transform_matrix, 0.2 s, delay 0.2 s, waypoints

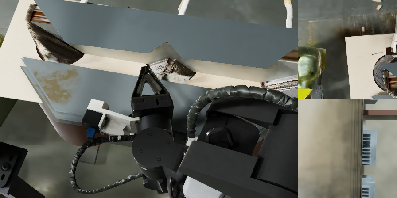R 206 27 88, 91 40 -7, 7 2 100, 23. L 278 354 312, 47 0 -88, 1 -100 0, 93. Camera -96 -66 705, 39 11 -91, 28 -96 0
right matrix: -0.401 0.071 0.913 0.206 0.916 0.022 0.400 0.027 0.008 0.997 -0.074 0.088; gripper: 0.023
left matrix: 0.884 0.012 0.467 0.278 0.013 -1.000 0.001 0.354 0.466 0.005 -0.885 0.312; gripper: 0.093

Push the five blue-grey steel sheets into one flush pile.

right matrix: -0.368 0.581 0.726 0.140 0.757 -0.266 0.597 0.024 0.540 0.769 -0.342 0.073; gripper: 0.024
left matrix: 0.884 0.012 0.467 0.278 0.013 -1.000 0.001 0.354 0.467 0.005 -0.884 0.312
